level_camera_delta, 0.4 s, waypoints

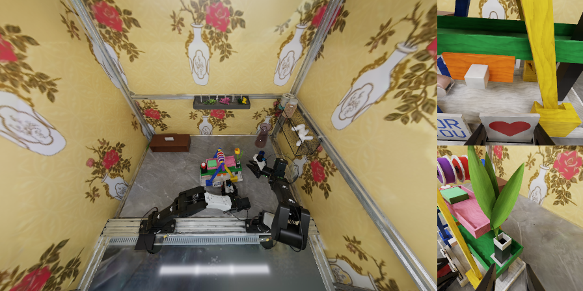R 191 698 443, -75 24 62, 63 -5 78, 30. L 54 838 378, -14 23 96, 99 -6 16, 47. Camera 893, 0 76 65, 100 1 0

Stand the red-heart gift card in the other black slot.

R500500500500500500499 L501506499499501506455
